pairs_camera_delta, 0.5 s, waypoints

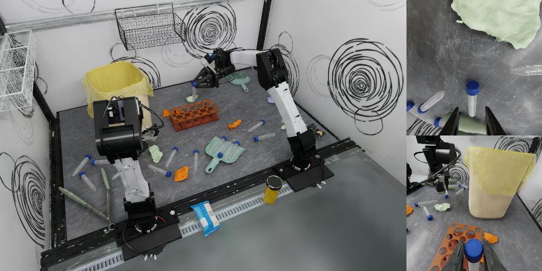R -33 -228 1132, -85 46 -24, -51 -66 55, 20. L -270 79 975, -21 69 69, 73 58 -36, 27. Camera 792, 0 -72 -69

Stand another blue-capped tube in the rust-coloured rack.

R: position x=-1 y=+2 z=+6 rotation rx=-0.6 ry=+0.6 rz=-0.2 grip=-13 | L: position x=-4 y=+13 z=+11 rotation rx=+0.0 ry=-0.1 rz=-0.1 grip=+1
